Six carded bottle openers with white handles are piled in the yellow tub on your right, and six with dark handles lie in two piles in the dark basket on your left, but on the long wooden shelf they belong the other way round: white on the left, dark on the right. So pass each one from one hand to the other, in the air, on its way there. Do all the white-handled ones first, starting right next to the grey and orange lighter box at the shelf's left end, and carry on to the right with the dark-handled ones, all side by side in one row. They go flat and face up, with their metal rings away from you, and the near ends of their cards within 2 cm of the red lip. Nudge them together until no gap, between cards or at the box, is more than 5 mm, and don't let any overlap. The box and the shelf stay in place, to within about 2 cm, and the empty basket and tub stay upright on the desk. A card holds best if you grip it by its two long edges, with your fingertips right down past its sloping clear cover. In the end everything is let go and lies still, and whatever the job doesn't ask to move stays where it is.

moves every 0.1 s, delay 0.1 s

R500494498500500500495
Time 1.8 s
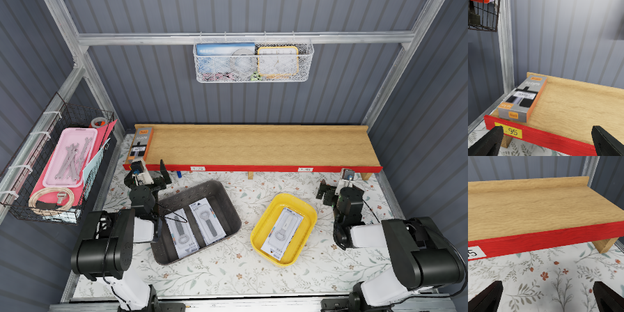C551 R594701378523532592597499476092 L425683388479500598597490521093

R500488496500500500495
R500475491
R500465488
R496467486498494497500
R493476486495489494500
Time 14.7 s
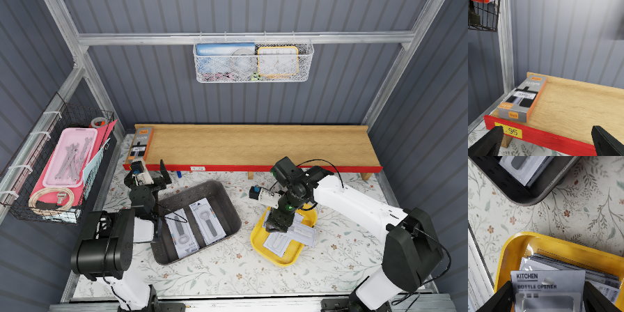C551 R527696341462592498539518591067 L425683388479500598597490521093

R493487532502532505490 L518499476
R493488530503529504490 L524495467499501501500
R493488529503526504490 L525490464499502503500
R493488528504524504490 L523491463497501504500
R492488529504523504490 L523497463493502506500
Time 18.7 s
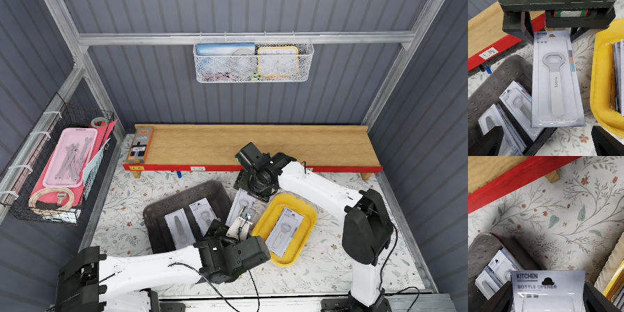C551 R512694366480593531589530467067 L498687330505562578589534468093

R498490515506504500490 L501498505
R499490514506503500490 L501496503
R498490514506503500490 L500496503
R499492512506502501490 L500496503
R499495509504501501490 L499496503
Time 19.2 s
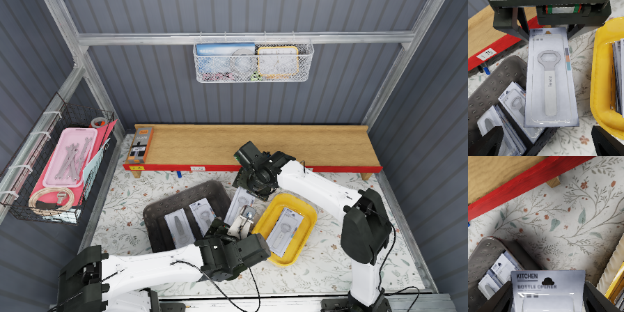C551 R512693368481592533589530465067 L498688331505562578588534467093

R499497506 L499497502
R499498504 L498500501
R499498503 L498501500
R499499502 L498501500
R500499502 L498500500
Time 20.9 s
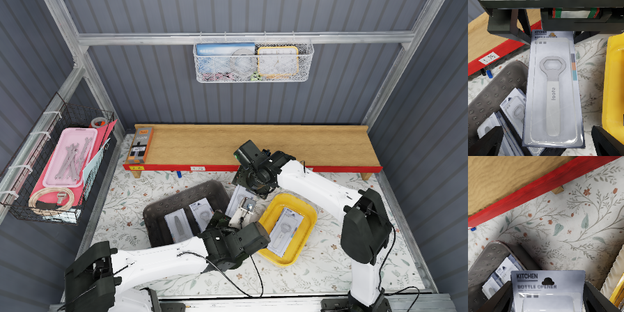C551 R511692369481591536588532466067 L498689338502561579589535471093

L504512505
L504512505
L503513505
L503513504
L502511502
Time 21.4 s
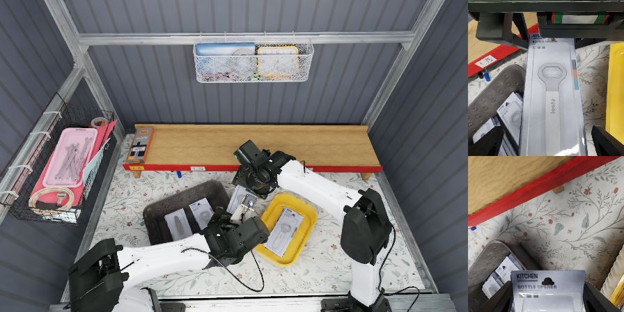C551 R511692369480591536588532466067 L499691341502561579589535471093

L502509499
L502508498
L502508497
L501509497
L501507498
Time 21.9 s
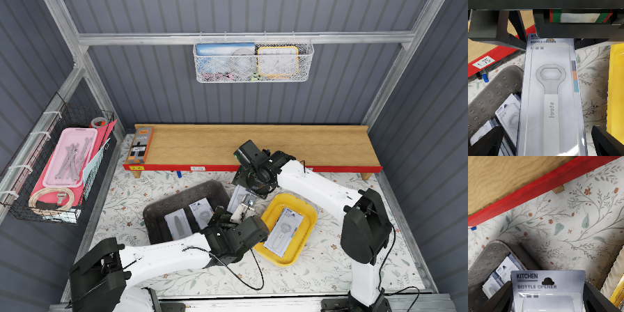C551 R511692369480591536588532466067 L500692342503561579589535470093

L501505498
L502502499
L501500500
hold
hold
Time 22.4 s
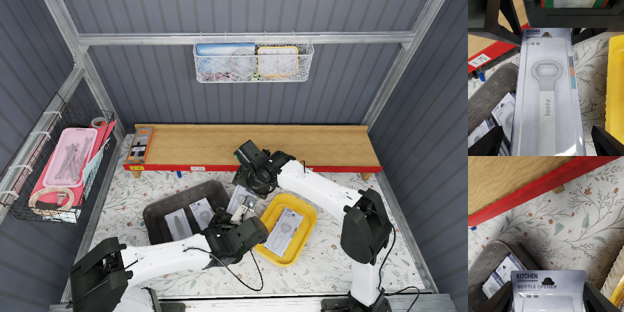C551 R511692369480591536588532466067 L500694342504562579589534469093

hold
L500500500500500500461
L500500500500500500461
L500500499500500500479
L500500500500500500487
L500500500500500500487
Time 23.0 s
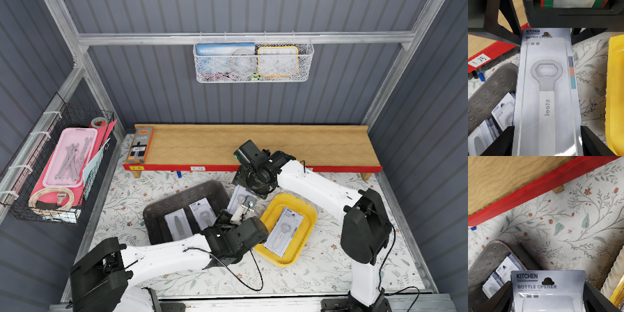C551 R511692369480591536588532466067 L500694342504562579589534469067

L500500500500500500487
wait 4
R500500499500501500521
R500499499500500500521
R502494499500501500516
R505489498
R506484497 L496499503500499499490
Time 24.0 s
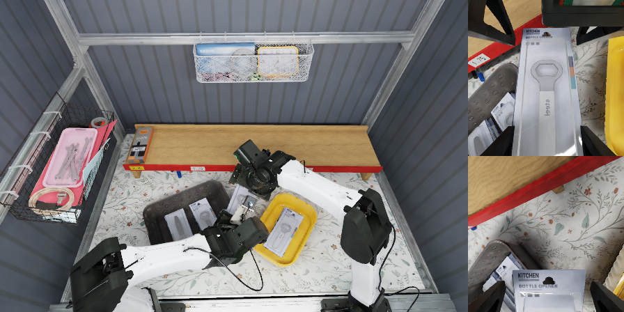C551 R511692369480591536588532466087 L500694342504562578589534469067

R507482495 L493498506
R511482493499501499500 L484496516500498497490
R515484491499502498500 L476491526500496496490
R519486489499503498500 L472486532500496493490
R522488488499504498500 L473481534500496491490
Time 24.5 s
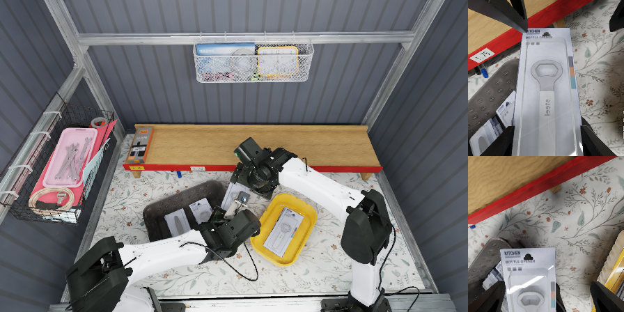C551 R513689368482592534589530465087 L493695347500564577590534472067

R525491488499505497500 L475482532500498491490
R522496490499504497500 L486486522501500493490
R525501488498505495500 L487486522501500492490
R528504485497506494500 L485484525501499491490
R533505483496507493500 L478481532501497490490
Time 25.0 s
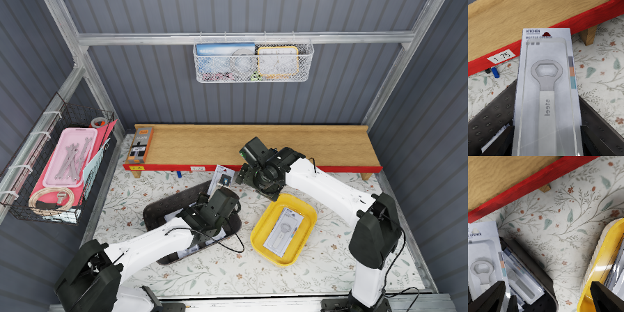C551 R517687364485593533589528463087 L483694357499567574593527477067

R529501487497506494500 L484479527503498491490
R531502486497507493500 L489475529504499490490
R534504484496508492500 L488475532503498490490
R539508479495509490500 L481474538503497489490
R534505483496508492500 L486479531503497491490
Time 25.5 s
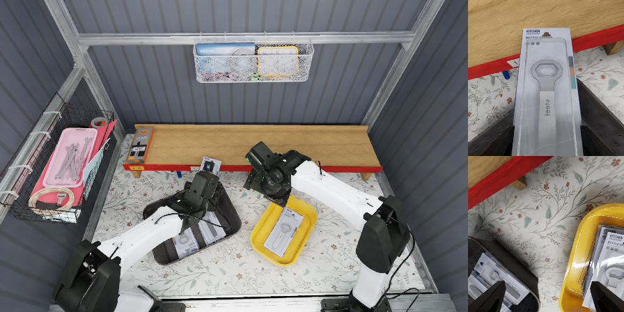C551 R525689360493596528588520457087 L472691368498569573597519484067

R533505484496508492500 L486483528502499492490
R534505483496508492500 L486484529501499492490
R538507480496508491500 L479481536501497491490
R532505483497507492500 L484482530502498493490
R531504484497507492500 L485483528501499493490
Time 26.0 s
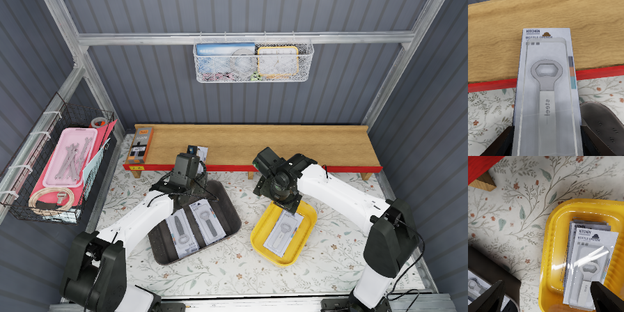C551 R535692354502597523586511450087 L462688379498570571599511492067

R529504486497506493500 L485485527501499494490
R530506485497506493500 L482484529501499493490
R527504486498505494500 L484485524501499495490
R524502487499505494500 L489485520501500495490
R522501489499504495500 L493486518502501496490
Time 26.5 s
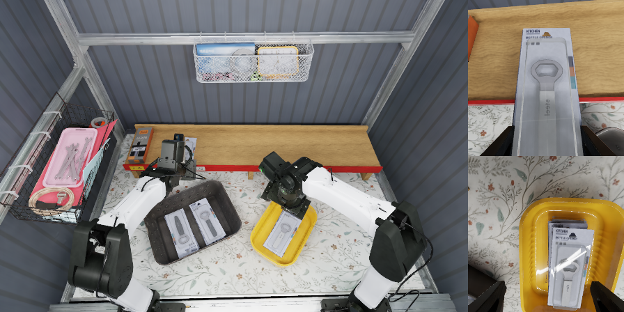C551 R541694351507598520584505446087 L454686388498571570600505497067

R521502489499504495500 L493487517502501496490
R520502490499504495500 L493488515502500497490
R519501490499504495500 L494487514502500497490
R517501491499503496500 L496487512502501498490
R517501491499503496500 L496487511503501498490
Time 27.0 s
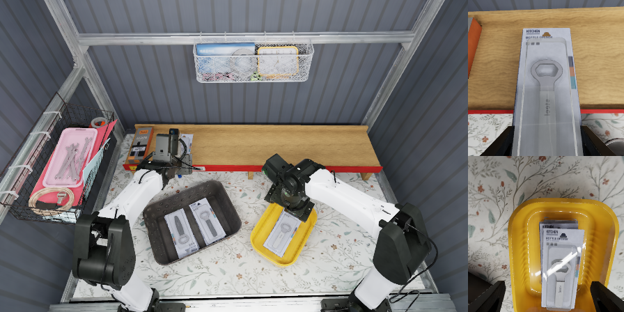C551 R544694349510598519583503444087 L451686393499572569600503498067

R517501490499503496500 L495487511503501498490
R517501490499503496500 L495488512503500498490
R517501491499503496500 L496487512503500498490
R516500492499503496500 L498487510503501498490
R514500493499503496500 L500487508503501498490
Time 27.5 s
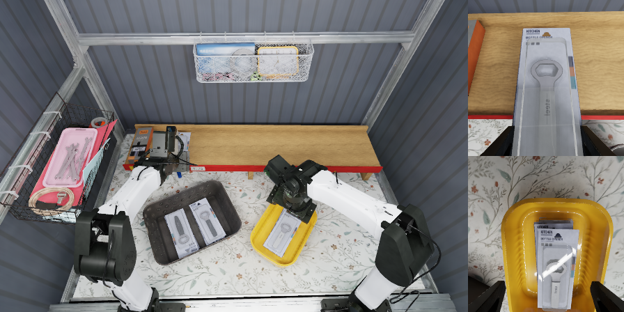C551 R545695348510598518582502443087 L449685395500573569600502499067

R513500492499502496500 L500488507503501499490
R513500493500502496500 L500488507503501499490
R513500493500502496500 L500489507503501499490
R511499494500502497500 L500488507503501499490
R507499496 L500489506503500499490
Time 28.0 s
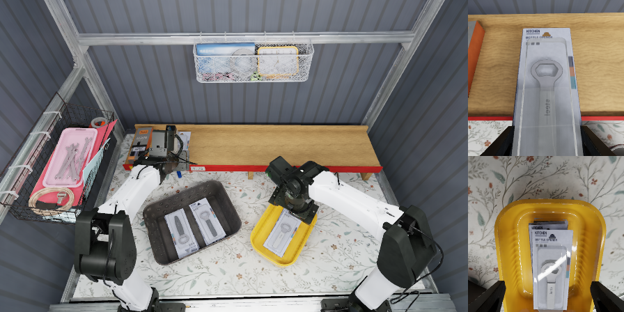C551 R548695347512598518582500443087 L449685395500573569600501498067

R504500498 L500493504
R501501499 L500498501
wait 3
L495501504
L491501508
L481504516
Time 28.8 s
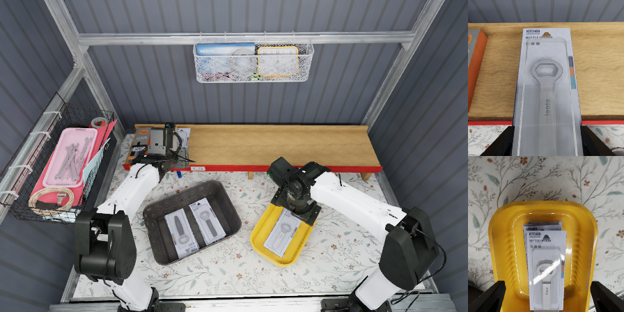C551 R549695346514597517581499442087 L448683397501571570600500498067

L475504522
L473506524
L475507524
L481508520502502500490
L485508517502503500490
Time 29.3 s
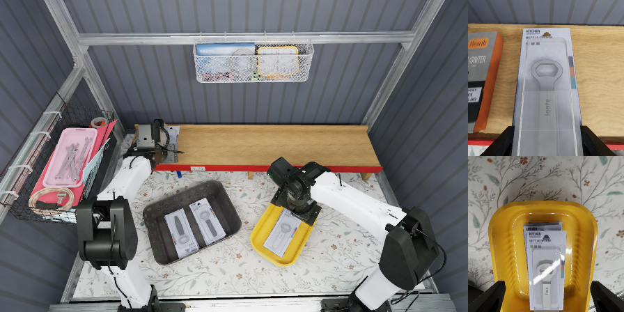C551 R549695346514597517581499442087 L437687405499573569600500501067

L488509514503503500490
L489510512503502500490
L492512509503502500490
L494514506503502500490
L497515504
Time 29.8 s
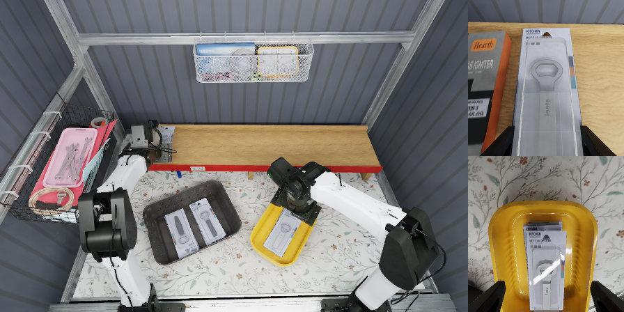C551 R549695346514597517581499442087 L431691409500572570600500501067

L498518501
L498518500
L499517499
L499514499
L499514499
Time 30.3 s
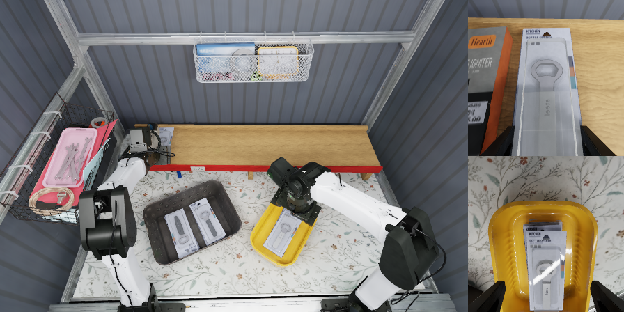C551 R549695346514597517581499442087 L429695410500571571600500500067

L499514499
L499516498
L500514498
L501511498
L502508498
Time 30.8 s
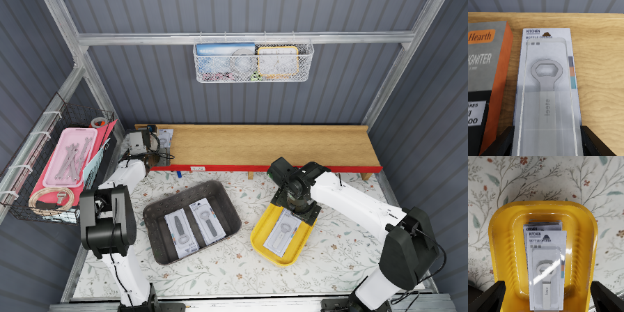C551 R549695346514597517581499442087 L428697410500570571600500500067

L502508498
L502508498
L502508497
L501508497
L501505499
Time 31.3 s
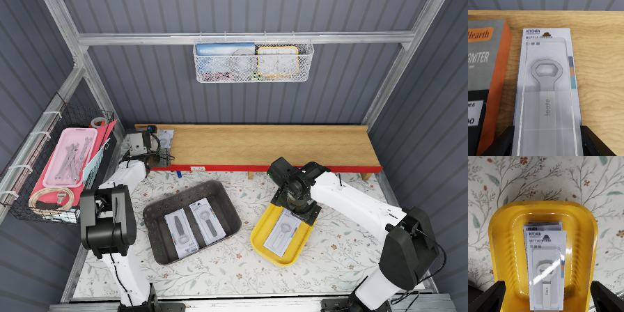C551 R549695346514597517581499442087 L428698409501571571600500499067

L501502500
hold
hold
hold
R500504502 L500500500500500500514
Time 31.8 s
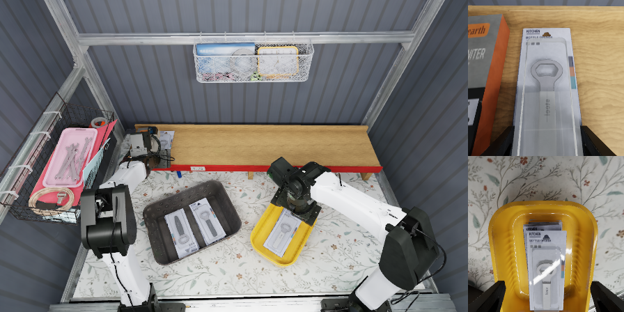C551 R549695346514597517581499442087 L428699409501571571600500499067

R501507503 L500500500499500500509
R503516505 L501495502500500506506
R505525506 L502491503499500511500
R507534506 L502488508499499517500
R506537507 L504485513500499522500
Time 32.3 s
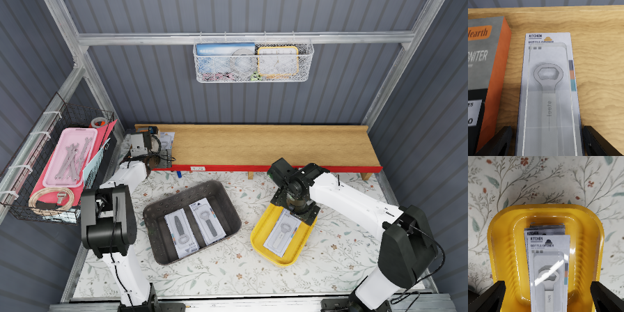C551 R549699348514597518581499441087 L428699410498570571600504499076

R505533507 L505487518500499525500
R503528508 L503491519499499527500
R502523507 L499494520498498525500
R502521506 L497494519498497523500
R503519504 L496494514499497518500
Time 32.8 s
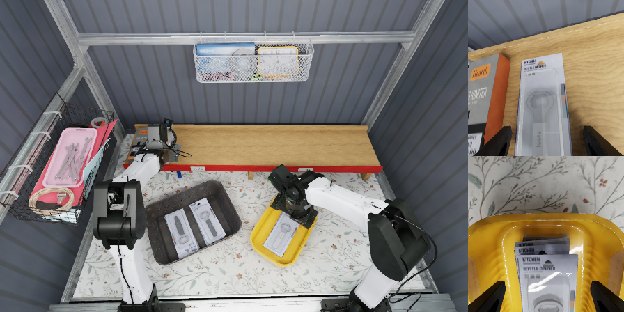C551 R551710350514597517580499441087 L432696418481566573595530497076

R504516502 L497495509499497513500
R503511501 L493496504499497509500
R503508499 L489496503499498506500
R503506498 L487497501499498504500
R504505497 L486497501499498503500
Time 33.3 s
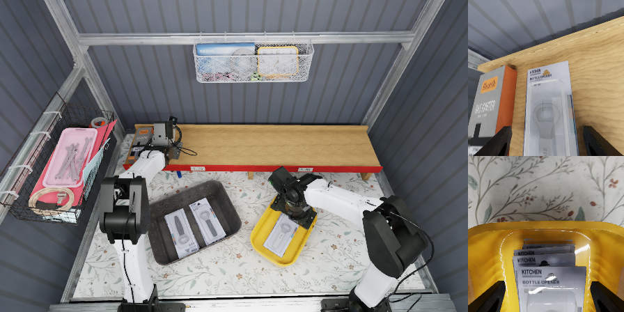C551 R551713351514597518581500441087 L431695421473564572591542497076

R504505497 L483497501499498502500
R504505496 L483497501
R504505497 L487497501
R503503498 L489498501
R501502499 L489499500
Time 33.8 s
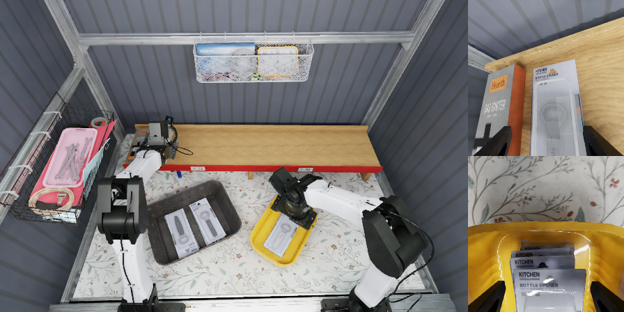C551 R552714351514597518581499441087 L427695421472563572590543497076

L490498500
L490498500
L490499500
L492499500
L493499500
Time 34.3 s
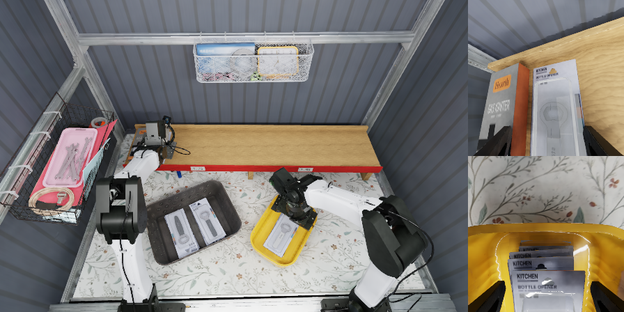C551 R552714351514597518581499441087 L424695421472563572590543497076

L495499500
L495499500
L496499500
L497499500
L498499499
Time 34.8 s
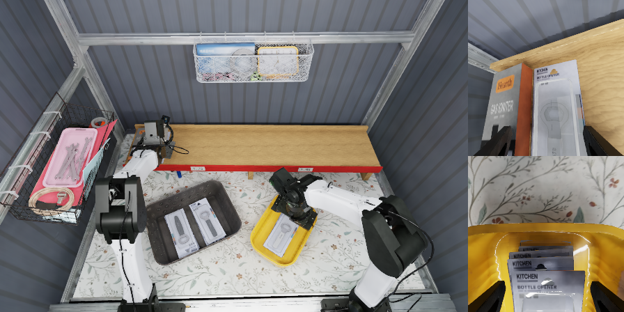C551 R552714351514597517581499441087 L423695422472563572590543497076

hold
hold
hold
hold
hold
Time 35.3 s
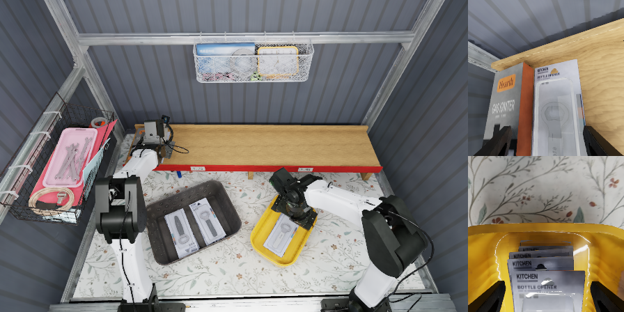C551 R552714351514597517581499441087 L423695422471564571590543498076

hold
hold
hold
R501500500500500500467 L505496500500500500513
R501500500500500500467 L509493500500500500513
R500499500500500500482 L512480501501500500508
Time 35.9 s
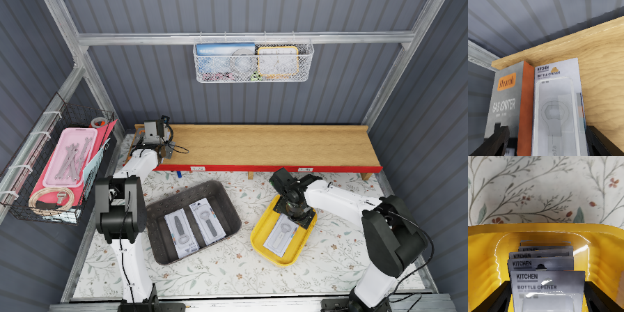C551 R552714351514597517581499441070 L423695421470564571590544498084

R500499500500500500488 L514469501
R500497500500500500488 L516459499
R500495500500500500488 L517455496502502498500
R500488500 L520459484501503497500
R500481500 L524461473502503497500
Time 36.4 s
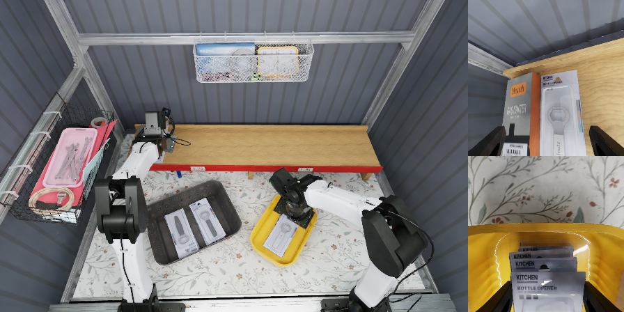C551 R552714351514597517581499441067 L425686422469564570589545498088

R500475501 L531465465503504497500
R499471502 L535473460503504497500
R499470502 L533483461502504497500
R498471501502499502490 L530491461502503497500
R497471502503499503490 L529494460503503497500
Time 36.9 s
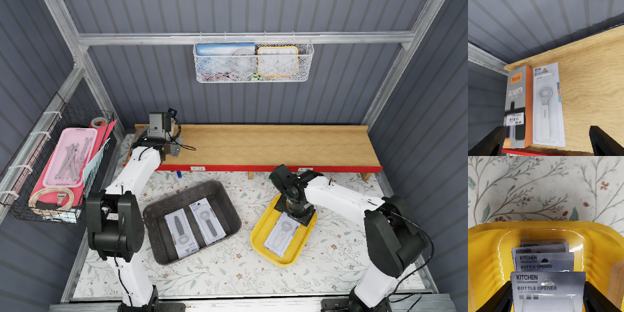C551 R552710351515598515581497442067 L435678410474565571590544493088

R496472502503498503490 L530494459504503496500
R496475503503498503490 L524489473505502496500
R495476504504498503490 L524486475507502496500
R494476504504498504490 L524488473506502496500
R492474505504498504490 L528493463505503496500
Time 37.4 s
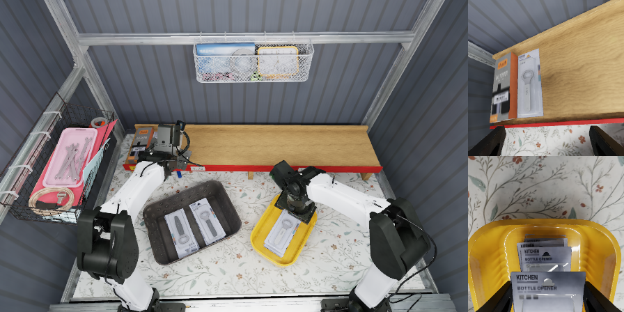C551 R552706351514598516581497442067 L443679396477566572590543489088

R493475505504498504490 L524491472505503496500
R491475505505498504490 L523491472505502496500
R490477504504497504490 L523493470505502496500
R487475505505497505490 L528496462504503496500
R488476505505497505490 L522494470504502496500
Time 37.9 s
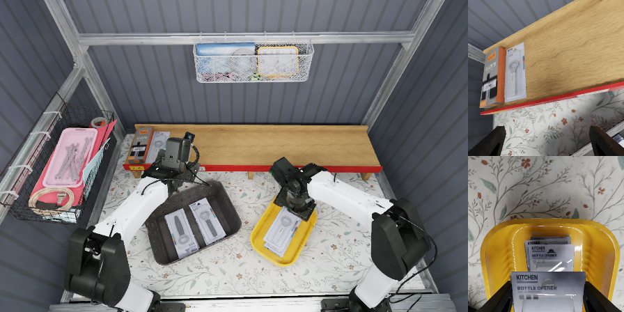C551 R550703352512598517582500443067 L452679384482566573590541485088

R486477505505497505490 L520493471504501496500
R485478505505496505490 L520497468503501496500
R482477507505496505490 L525502460502503497500
R485479506505496505490 L520501467502502497500
R484481507504496505490 L518500468502501497500
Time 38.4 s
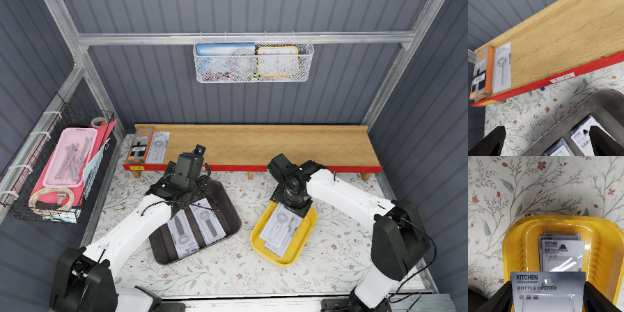C551 R546699354508598521583504445067 L462678372488564576590540481088

R483484507504496504490 L518501467502500497500
R478482509505495505490 L523503460501502497500
R481486508504496504490 L516502467501501497500
R481489508503496504490 L514502468501500497500
R480490509504496505490 L515503466501500497500
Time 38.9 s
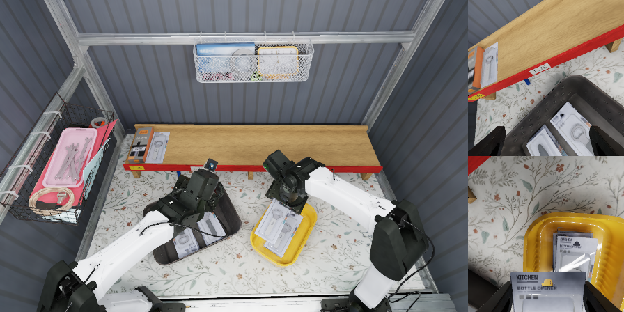C551 R542696356504597524585509447067 L471678361493563577589538477088

R476489510504495506490 L520505459501501497500
R478489509504495505490 L514504467
R474488513506495506490 L511504468501499497500
R469488515507494507490 L512504466
R464488517507494508490 L517505460501500498500
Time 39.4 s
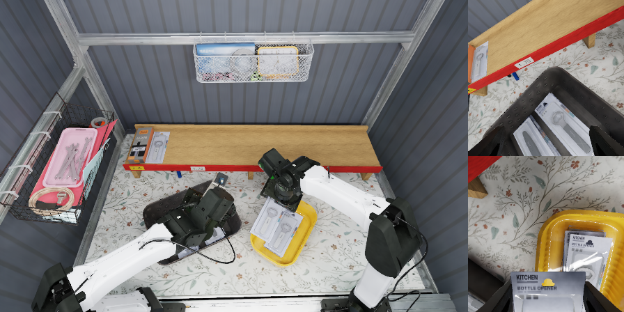C551 R537696358501597525586512451067 L480679349497563578589537473088

R469488515507495508490 L511504468
R468488517507495508490 L508505471501498498500
R467488517507494508490 L510505469501498498500
R462487519508493509490 L516506466
R461487518508493509490 L518508470501499499500
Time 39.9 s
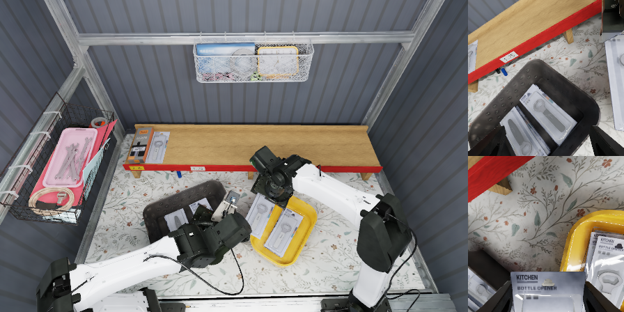C551 R528695362494596529588519456067 L489680335502563578588535469088

R464487517507494508490 L515506478501497498500
R467486516507495508490 L511504484502497497500
R475487513506496507490 L505500490502497497500
R478487511505497506490 L504501497502497498500
R479487510505497505490 L504502502502498498500
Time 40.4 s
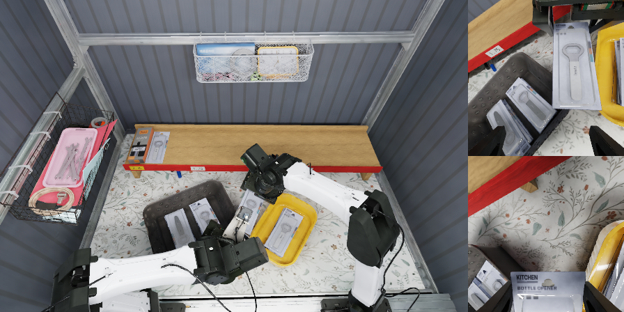C551 R519695366488594532588525460067 L495684328503563578588535468088

R478487511505497505490 L506504503
R480488509505497505490 L507504503
R483489508504497505490 L505503502
R484488508504497505490 L503503503
R484488508505498505490 L502503505
